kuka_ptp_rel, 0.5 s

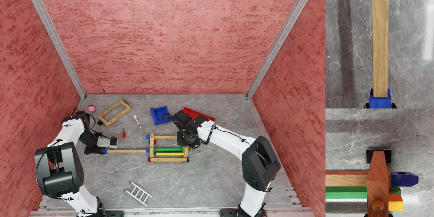R joints 39 106 82 -54 9 38, 321 -80 99, 26 0 -97, 1 -100 0, 16. L joints 14 98 69 -66 15 105, 284 334 88, -1 -26 -96, -100 0 1, 17. Camera -101 51 885, 63 -2 -77, -1 -100 1

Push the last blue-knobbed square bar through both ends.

R: GRIP(0.0)
L: PTP_REL {A1 -2.44, A2 -0.81, A3 -0.81, A4 0.68, A5 0.16, A6 -2.54}
L: GRIP(0.0)
